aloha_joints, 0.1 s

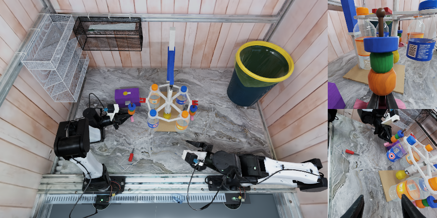R joints 85 32 37 -32 28 -22, 98 -81 236, 54 75 -40, 80 -29 53, 49. L joints 10 100 25 72 82 5, 307 185 149, 30 -95 0, -95 -30 -3, 8. Camera -130 20 947, 50 -1 -86, -1 -100 1
[0.170, 1.747, 0.433, 1.262, 1.430, 0.079, 0.08, 1.478, 0.559, 0.644, -0.551, 0.485, -0.385, 0.54]

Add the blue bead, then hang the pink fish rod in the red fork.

[0.162, 1.729, 0.461, 1.222, 1.403, 0.060, 0.00, 1.478, 0.559, 0.644, -0.551, 0.485, -0.385, 0.55]
